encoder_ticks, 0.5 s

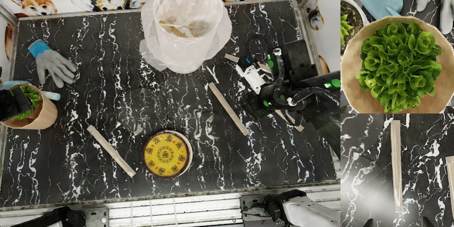R joints 11 82 74 -64 -5 -15, 299 -228 176, 25 13 -96, 47 -88 0, 44. L joints 21 91 78 -58 -1 -3, 327 431 162, 27 13 -95, 40 -92 -1, 92. Camera 136 0 746, 24 -1 -97, -7 -100 -1
2175,2983,2887,1321,1994,1877,44,2285,3089,2931,1386,2034,2019,92

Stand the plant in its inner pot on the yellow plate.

2175,2983,2887,1321,1994,1877,45,2290,3142,2905,1480,2041,2047,92
